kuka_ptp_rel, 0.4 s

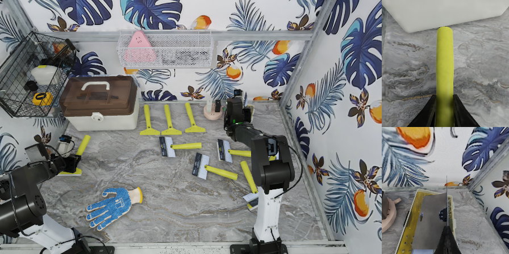R joints 8 118 79 12 33 -6, 572 -312 138, 82 -42 -39, -31 -89 33, 1. L joints 30 94 44 1 29 31, 372 425 53, 72 -14 -67, -19 -98 -1, 23. Camera -128 -61 883, 62 -1 -78, -1 -100 0

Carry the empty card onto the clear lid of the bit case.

R: PTP_REL {A1 1.52, A2 4.12, A3 -0.09, A4 4.65, A5 5.42, A6 -8.59}
R: GRIP(0.0)
L: PTP_REL {A1 0.98, A2 4.74, A3 -1.23, A4 6.22, A5 0.19, A6 0.35}
L: GRIP(0.0)
